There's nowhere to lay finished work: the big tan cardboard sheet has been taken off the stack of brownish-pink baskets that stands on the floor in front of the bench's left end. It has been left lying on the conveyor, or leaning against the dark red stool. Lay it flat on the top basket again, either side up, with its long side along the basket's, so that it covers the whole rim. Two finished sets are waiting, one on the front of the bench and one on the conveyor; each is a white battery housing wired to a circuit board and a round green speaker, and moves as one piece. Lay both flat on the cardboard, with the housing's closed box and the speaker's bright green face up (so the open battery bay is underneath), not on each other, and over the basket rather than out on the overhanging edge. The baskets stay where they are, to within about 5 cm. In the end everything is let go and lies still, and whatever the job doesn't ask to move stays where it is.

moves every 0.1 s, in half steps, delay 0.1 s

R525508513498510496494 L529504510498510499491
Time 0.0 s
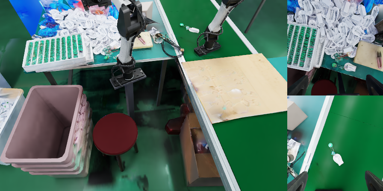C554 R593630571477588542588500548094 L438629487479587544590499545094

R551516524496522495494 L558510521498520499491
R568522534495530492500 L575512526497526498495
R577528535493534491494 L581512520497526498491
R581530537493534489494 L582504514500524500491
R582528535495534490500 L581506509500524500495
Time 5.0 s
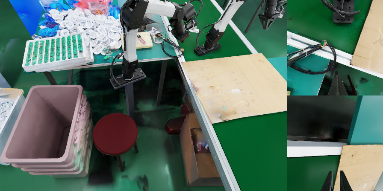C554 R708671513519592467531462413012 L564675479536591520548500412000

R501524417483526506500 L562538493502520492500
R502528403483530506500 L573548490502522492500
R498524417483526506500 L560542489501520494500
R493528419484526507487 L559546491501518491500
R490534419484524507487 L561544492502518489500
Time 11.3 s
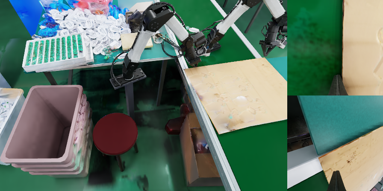C554 R707696477502587450506450413000 L589705456548588497522484404000

L491490460495498501500
L489490456495498501500
L488492453496498502500
L488492451495498504500
L487492452495498504500
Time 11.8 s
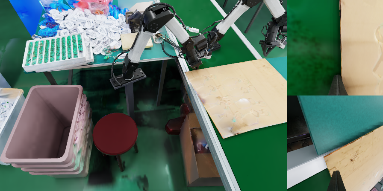C554 R707696477502587450506450413000 L590705450548588496521484404000

L485492456495496504500
L474466473495498504500
L464440486496500502500
L451416489496508502514
L447394487498514499507
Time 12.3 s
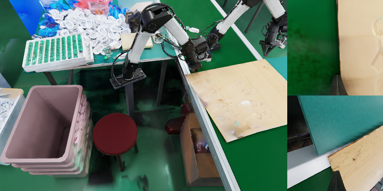C554 R707696477502587450506450413000 L587703445546589494521483404002

L439390477499524497507
L427398470500530500500
L436434478498524503500
L454462487497516505500
L470482496499508506500
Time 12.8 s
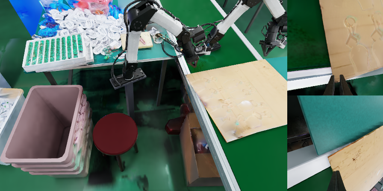C554 R707696477502587450506450413000 L579687440548587488508483402009

L478488501500504504500
L485484502
L488482504
L491482504
L495482504
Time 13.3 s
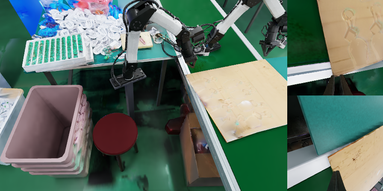C554 R707696477502587450506450413000 L576687440544589487506482402009

L499484502
L500492500
hold
hold
hold
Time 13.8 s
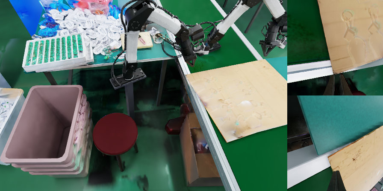C554 R707696477502587450506450413000 L576685440545588487505482402009

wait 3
R507512509
R511522516
R512524514
R514528515
R518524513501504494500
R520518510501504491500
R521520508501504491500
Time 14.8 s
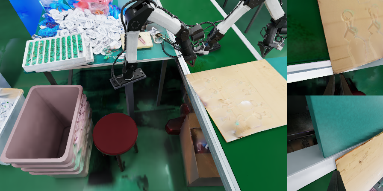C554 R706701479499587451509451413000 L576685440545588487505482402009

R519520507501504491500
R517516506501504491500
R516516505501504491500
R514516504501504491500
R511520504500504493500
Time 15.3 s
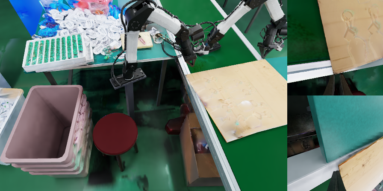C554 R708703479500587451509451413000 L576685440545588487506482402010

R510524503500504493500
R507522504499504495500
R505518503500504496500
R502514504500504496500
R502514504500504496500
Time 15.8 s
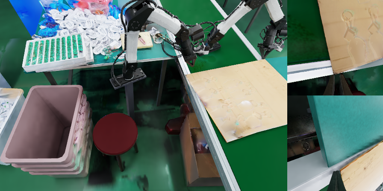C554 R709704479501587451508451413000 L576685440545588487506482402010

R502512504500504496500
R502512504500504496500
R502512504
R501510503
R501506503
R498506503
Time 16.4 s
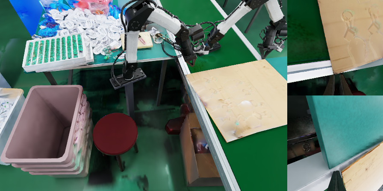C554 R709705479502587451506451413000 L576685440545588487506482402010

R498506503
R499506502
R497506501
R498506503
R499506502
R499506502
R499506502
R499506502
R504504498502488501500
R510502492502476501500
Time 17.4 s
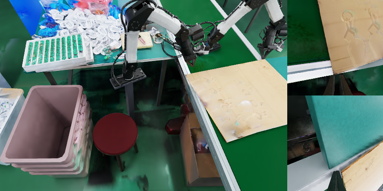C554 R709705479502586450505450414000 L576685440545588487505482402010

R513502478502466501500
R518502466505460499500
R521502454505466499500
R521502442505474496500
R508502444503482499500
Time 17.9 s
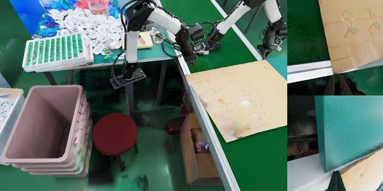C554 R711705476511586450522449417000 L576685440545588487505482402010

R495502453503488502500
R500500500500500500500
R500500500
hold
R496500495
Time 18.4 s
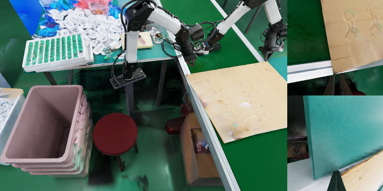C554 R713705474514586450524448418000 L576685440545588487505482402010

R495500497
R501500498502504504500 L500500500500500500540
R507500497504506505500 L500500500500500500540
R507500488504506505500 L500500500500500500529
R507500476503504502500 L500500500500500500509
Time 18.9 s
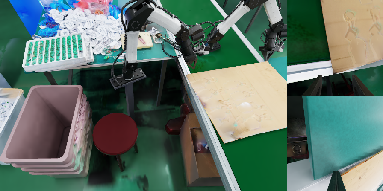C554 R713705474513586450524449418000 L576685440545588487505482402051

R507500469 L500500500500500500505
R509500461
R504500454
R494498452
R479498457
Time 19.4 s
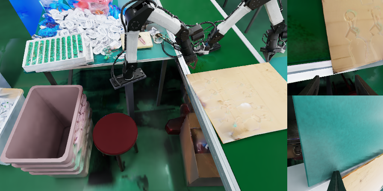C554 R715705471514587452523450416000 L576685440545588487505482402058

R468498460499502506500
R456498464499502506500
R500500500500500500500
R500500500
hold
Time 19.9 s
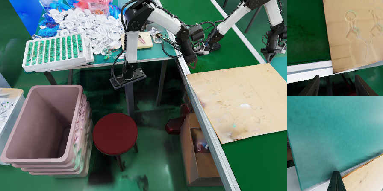C554 R715705470516586452522449417000 L576685440545588487505482402058

R497500493
R497500493
R514494497500508507500
R531490500501514514500
R536490479500514512500
R526490457500510507500
R498490445503506507500
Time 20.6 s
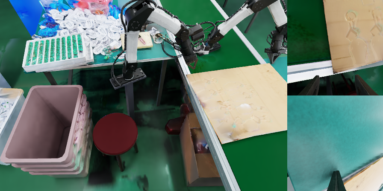C554 R721705469512586451521449416000 L576685440545588487505482402058

R488490439501504505500
R476492446501502505500
R471490459
R461492472
R453492474499500506500
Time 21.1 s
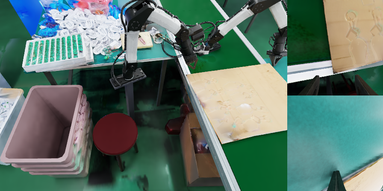C554 R722705464512587452519451415000 L576685440545588487505482402058

R444492473500502507500
R438492472501504510500
R434492474500504512500
R432494478500502512500
R429494478501502514500
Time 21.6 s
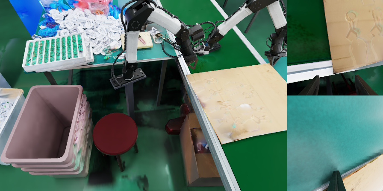C554 R718705462515586452518450415000 L576685440545588487505482402058

R425494478500502516500
R422496479501502517500
R417496478500502519500
R407496477500504523500 L494496494491490499500
R396496475498504527500 L486494489480482498500
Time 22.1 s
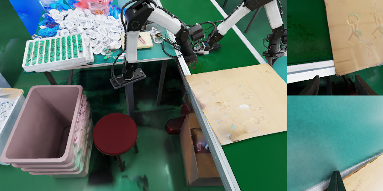C554 R716705462522586453516450415000 L576685440545588487506482402058

R387496474498506531500 L480490483472474497500
R376496473496506535500 L474492477464470497500
R376500473496508537500 L476492474462468498500
R384502475496508535500 L476494474461468500500
R386504476497510533500 L474494473461468500500
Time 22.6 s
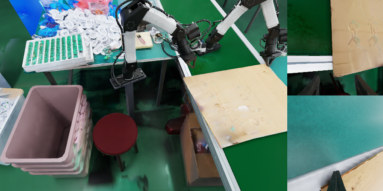C554 R710704461523586454515450415000 L573683438550585481520468408058

R384506475497510533500 L474492473458470500500
R383508474497512533500 L475494471458470500500
R382510476497514533500 L477492472458470500500
R387510479497516533500 L475494471457472502500
R387510482498518531500 L475494471457472502500
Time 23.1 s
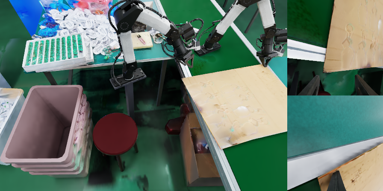C554 R703704459522585453513449415000 L568681434554580473537449423058

R387510482499522532500 L475494471456472504500
R385510482499524532500 L474494470456474504500
R384510484499526532500 L474494470457476505500
R378510485499526532500 L474496470456478507500
R377510487500528531500 L470504468461486507500
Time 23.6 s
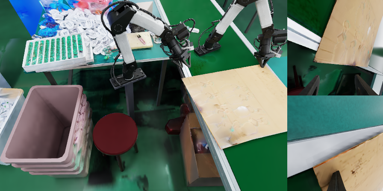C554 R698704458518585451508449414000 L563679431558573465550434444058

R377510487500528531500 L465512470465496507500
R379510488502526532500 L459522466471510506500
R380510491502526532500 L455528466475522506500
R380512491502526532500 L450530463477534503500
R379512493502526532500 L441538458480544502500
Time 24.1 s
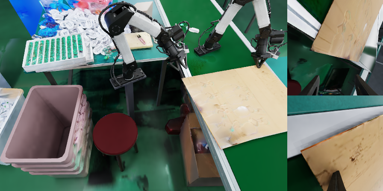C554 R691704456514585449499449414000 L558680427558568454552426456058

R378512494501526533500 L433544453477548500500
R375512495503526534500 L427542447475548499500
R399498505503522534500 L429528448472546492500
R422484514504518533500 L431516447468544488500
R446464528501508533500 L438508451467538485500
